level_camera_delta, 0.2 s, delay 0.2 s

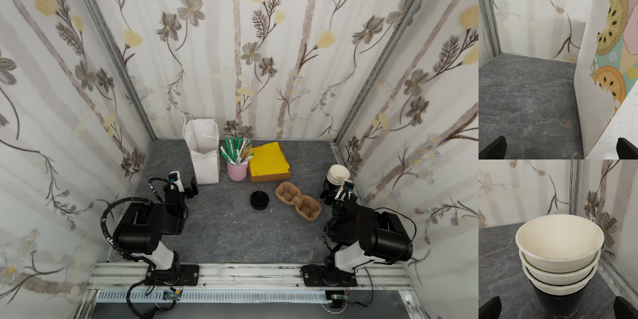R 457 771 463, 28 15 95, 96 2 -29, 93. L -253 774 500, -7 19 98, 99 -11 9, 93. Camera 883, 1 78 63, 100 -1 0

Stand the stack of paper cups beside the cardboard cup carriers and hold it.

R501508499501499498500
